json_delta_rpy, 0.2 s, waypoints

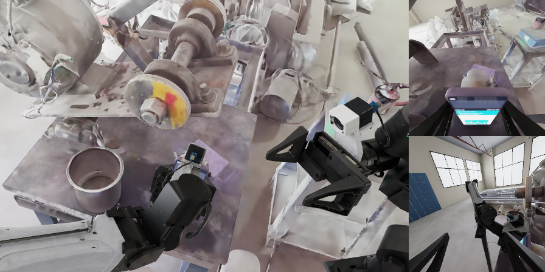R 89 -40 316, -20 98 8, 96 21 -19, 94. L 224 87 133, 85 -34 -41, -42 -89 -15, 76. Camera -122 153 666, 64 -16 -75, -16 -98 8

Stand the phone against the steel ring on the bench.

{"right": {"position": {"x": 0.0, "y": 0.0, "z": 0.3}, "rotation": {"roll": 0.0, "pitch": 0.0, "yaw": -0.5}, "grip": 1.00}, "left": {"position": {"x": 1.4, "y": -1.1, "z": -3.1}, "rotation": {"roll": 0.6, "pitch": 0.4, "yaw": 0.3}, "grip": 0.64}}
